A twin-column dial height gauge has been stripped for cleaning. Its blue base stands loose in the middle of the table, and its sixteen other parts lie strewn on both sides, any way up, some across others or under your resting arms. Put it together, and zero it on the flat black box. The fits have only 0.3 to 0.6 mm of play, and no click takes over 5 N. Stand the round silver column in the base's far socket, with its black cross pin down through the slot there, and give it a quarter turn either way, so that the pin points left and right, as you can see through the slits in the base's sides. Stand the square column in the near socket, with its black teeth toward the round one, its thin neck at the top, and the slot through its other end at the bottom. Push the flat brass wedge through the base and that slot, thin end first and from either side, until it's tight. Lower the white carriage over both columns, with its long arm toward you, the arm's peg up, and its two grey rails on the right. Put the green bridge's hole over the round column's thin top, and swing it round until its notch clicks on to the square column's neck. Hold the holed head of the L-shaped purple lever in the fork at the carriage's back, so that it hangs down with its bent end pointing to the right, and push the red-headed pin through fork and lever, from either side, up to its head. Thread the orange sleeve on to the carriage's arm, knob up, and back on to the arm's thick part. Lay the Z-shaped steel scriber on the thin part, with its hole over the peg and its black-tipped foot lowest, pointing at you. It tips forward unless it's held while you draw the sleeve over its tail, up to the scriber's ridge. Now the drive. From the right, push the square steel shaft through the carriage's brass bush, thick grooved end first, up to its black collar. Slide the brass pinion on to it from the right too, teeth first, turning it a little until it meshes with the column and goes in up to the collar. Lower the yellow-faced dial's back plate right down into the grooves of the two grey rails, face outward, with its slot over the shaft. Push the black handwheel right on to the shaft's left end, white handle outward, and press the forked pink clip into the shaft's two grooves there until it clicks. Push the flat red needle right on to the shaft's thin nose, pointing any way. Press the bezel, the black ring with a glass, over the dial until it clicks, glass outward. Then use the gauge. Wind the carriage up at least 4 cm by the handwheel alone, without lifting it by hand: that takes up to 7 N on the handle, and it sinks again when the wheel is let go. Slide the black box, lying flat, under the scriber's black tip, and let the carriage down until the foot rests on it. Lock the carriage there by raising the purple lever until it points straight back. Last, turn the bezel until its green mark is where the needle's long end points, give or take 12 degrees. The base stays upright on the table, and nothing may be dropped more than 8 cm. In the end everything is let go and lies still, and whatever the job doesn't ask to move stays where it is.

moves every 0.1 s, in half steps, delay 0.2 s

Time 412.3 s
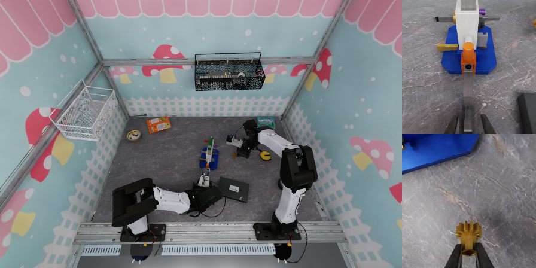C551 R548707377465593512539503592016 L508711342517552584598497482022

R468450539550476547490
R471448533553474544490
R471444530554474543490
R472444526555472541490
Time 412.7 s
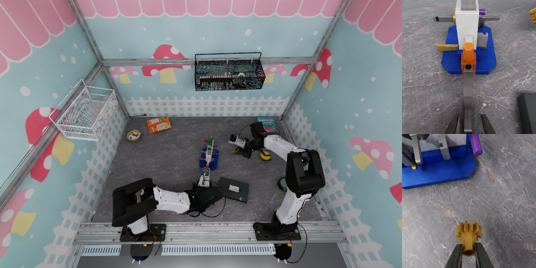C551 R547704378449583522533495594016 L508711342517552584598497482022

R474442522557472540490
R475442518558472536490
R478442512560470534490
R480442508563470531490
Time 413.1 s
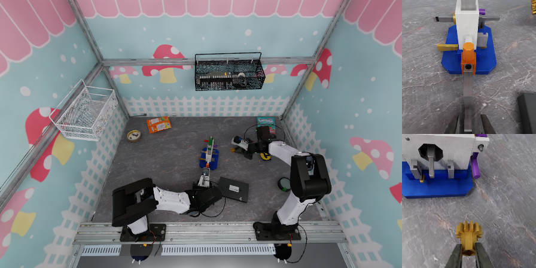C551 R547700378433566533525478594016 L508711342517552584598497482022

R480444502563470531490
R480450497563470529490
R479450492566468526490
R473460487566468523490
